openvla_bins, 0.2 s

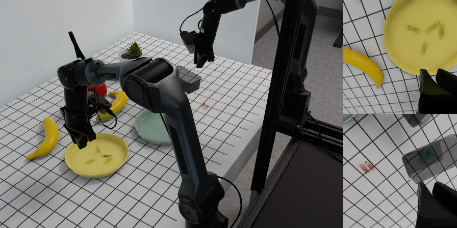R 97 -179 1367, -19 74 65, -31 -67 67, 19. L -252 78 1053, -7 77 63, 67 51 -54, 19. Camera 776, 1 -81 -59

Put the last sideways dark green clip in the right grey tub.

128 128 128 128 128 128 51 128 128 128 128 128 128 51
